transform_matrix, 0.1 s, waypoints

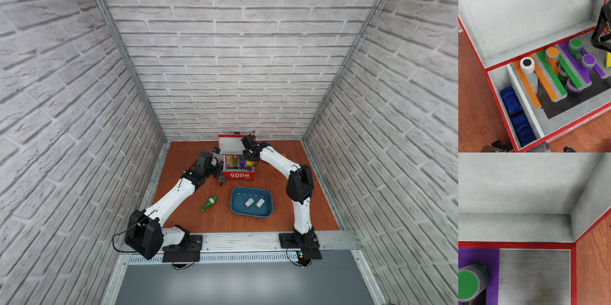R 458 -81 140, 49 -2 -87, -4 -100 0, 61. L 354 117 220, 73 -38 -58, -46 -89 0, 34. Camera -124 69 906, 63 -1 -77, -2 -100 0
right matrix: 0.869 -0.043 0.493 0.458 -0.037 -0.999 -0.021 -0.081 0.494 0.000 -0.870 0.140; gripper: 0.061
left matrix: 0.509 -0.464 0.725 0.354 -0.271 -0.886 -0.376 0.117 0.817 -0.005 -0.576 0.220; gripper: 0.034

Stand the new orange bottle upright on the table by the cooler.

right matrix: 0.869 -0.046 0.492 0.449 -0.041 -0.999 -0.021 -0.081 0.493 -0.002 -0.870 0.160; gripper: 0.062
left matrix: 0.510 -0.457 0.729 0.354 -0.268 -0.890 -0.370 0.117 0.817 -0.006 -0.576 0.220; gripper: 0.035
